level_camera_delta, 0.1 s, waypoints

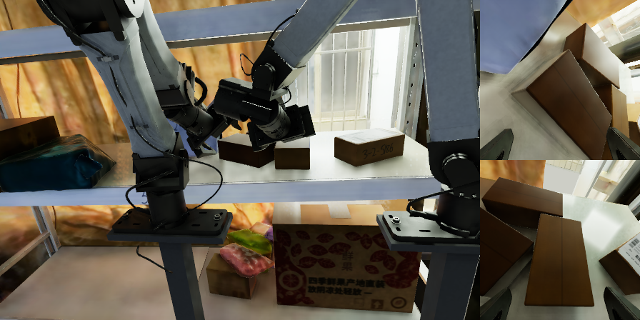R 92 189 657, 31 49 81, 94 -26 -21, 92. L -57 206 731, 49 60 63, 77 -64 0, 92. Camera 278, -3 34 94, 100 9 0

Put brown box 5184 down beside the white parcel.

R497498499500500498500 L500500500500500500500
